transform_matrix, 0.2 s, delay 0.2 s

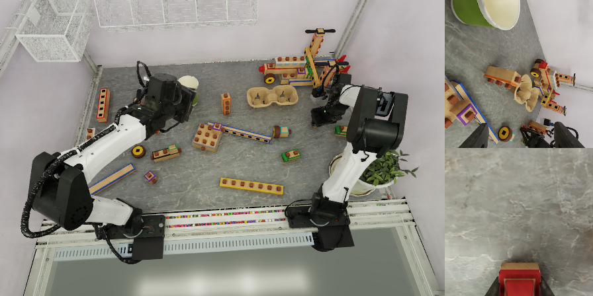R 370 -391 15, 24 5 -97, 19 -98 -1, 31. L 366 90 210, 71 -42 -56, 44 -37 82, 57. Camera -163 7 844, 47 -1 -88, -6 -100 -2
right matrix: 0.952 0.191 0.238 0.370 0.184 -0.982 0.053 -0.391 0.244 -0.007 -0.970 0.015; gripper: 0.031
left matrix: 0.554 0.437 0.708 0.366 0.829 -0.365 -0.424 0.090 0.073 0.822 -0.565 0.210; gripper: 0.057

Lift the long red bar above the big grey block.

right matrix: 0.930 0.241 0.277 0.395 0.210 -0.968 0.135 -0.353 0.301 -0.068 -0.951 0.068; gripper: 0.000
left matrix: 0.552 0.407 0.728 0.380 0.809 -0.475 -0.347 0.130 0.205 0.781 -0.591 0.233
